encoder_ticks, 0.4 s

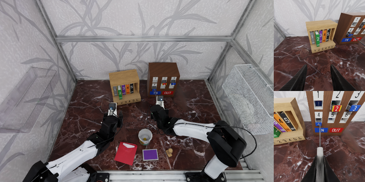R joints 44 97 52 8 38 25, 383 -77 125, 88 0 -47, 0 -100 0, 15. L joints -35 62 27 12 -29 -12, 318 178 172, 94 -8 -35, -8 -100 0, 57. Camera -119 59 889, 64 0 -77, -1 -100 0
2554,3150,2637,2143,2478,2330,15,1649,2749,2350,2182,1719,1916,57

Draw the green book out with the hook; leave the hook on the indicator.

2547,3163,2650,2145,2469,2318,0,1649,2749,2350,2182,1719,1916,57
